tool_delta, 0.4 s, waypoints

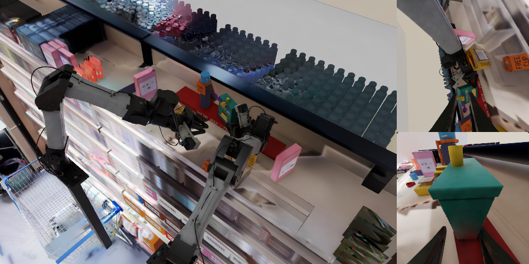R 143 969 896, -50 30 81, 86 6 51, 57. L 18 816 726, 88 47 12, -45 88 -17, 22. Camera 1023, 0 75 66, 100 0 0

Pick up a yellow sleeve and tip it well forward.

R560505425491501495501 L492515525492517471499
